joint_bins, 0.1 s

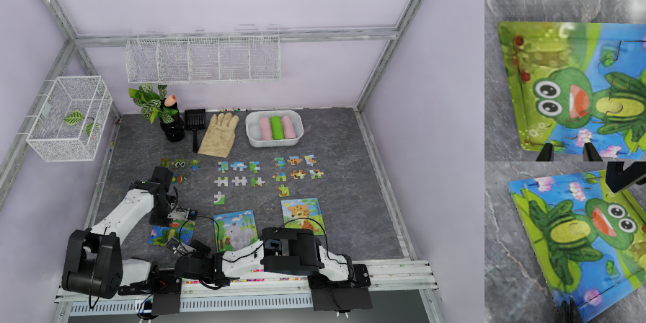R joints 88 127 71 10 34 14, 107 204 18, 57 56 -60, 79 -57 22, 0. L joints -12 75 42 -53 0 88, 206 263 53, 7 -1 -100, -98 16 -7, 23. Camera -144 12 970, 53 -1 -85, -3 -100 0

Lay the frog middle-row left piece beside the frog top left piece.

128 128 127 128 128 128 0 128 128 126 131 128 128 64
